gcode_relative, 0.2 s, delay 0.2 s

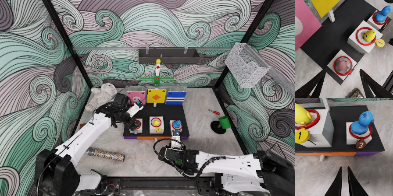R 201 -85 84, 75 2 -66, 0 -100 -3, 16. L 307 133 166, 34 -41 -85, -76 -65 1, 80. Camera -55 59 792, 65 0 -76, 0 -100 0

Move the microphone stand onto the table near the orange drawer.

T1 G91 G1 X3.0 Y-45.5 Z20.1 A-1.1 B3.6 C2.4 S49.6
T2 G91 G1 X0.0 Y0.0 Z0.0 A0.0 B0.0 C0.0 S80.3
